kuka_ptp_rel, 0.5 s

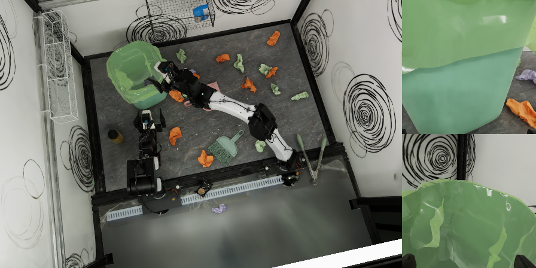R joints 47 131 114 10 0 -4, 461 201 282, 67 73 -13, 74 -67 7, 80. L joints -5 86 8 71 3 1, 347 268 129, 98 -13 -14, -13 -99 0, 92. Camera -103 135 1350, 24 -6 -97, -21 -98 1

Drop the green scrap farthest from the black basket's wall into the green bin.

R: PTP_REL {A1 -4.05, A2 -25.14, A3 -22.00, A4 -23.83, A5 -1.64, A6 6.75}
R: GRIP(81.1)
